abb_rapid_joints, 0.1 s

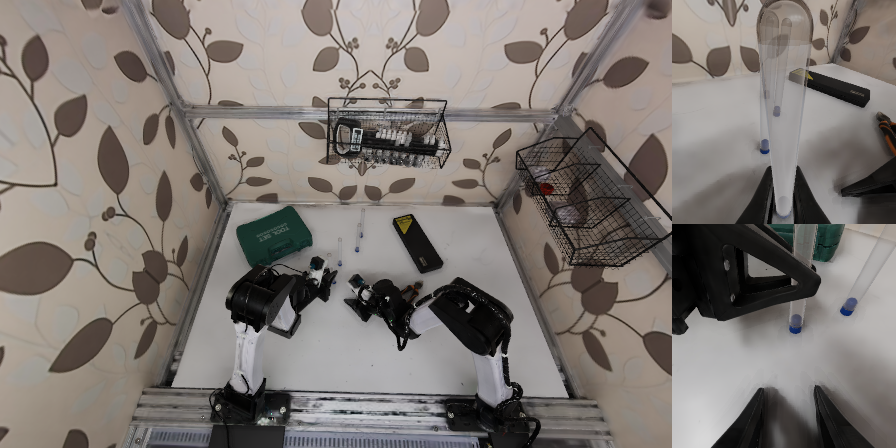R joints 43 120 44 45 -9 -5, 324 41 13, 51 70 -51, 81 -59 -1, 39. L joints -21 121 28 79 19 -3, 385 104 61, 75 -62 -21, -61 -78 12, 14. Camera -98 69 918, 63 3 -78, 2 -100 -1
T_ROB_R: MoveAbsJ [43.0,120.5,43.8,45.0,-8.8,-5.0], vmax, fine, tool0;
T_ROB_R: g_MoveTo 39.0;
T_ROB_L: MoveAbsJ [-20.6,121.3,28.3,78.8,18.6,-2.6], vmax, fine, tool0;
T_ROB_L: g_MoveTo 13.9;

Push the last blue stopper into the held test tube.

T_ROB_R: MoveAbsJ [42.7,117.9,43.5,48.3,-8.7,-4.1], vmax, fine, tool0;
T_ROB_R: g_MoveTo 40.4;
T_ROB_L: MoveAbsJ [-21.7,121.2,27.1,80.2,16.1,1.2], vmax, fine, tool0;
T_ROB_L: g_MoveTo 0.0;
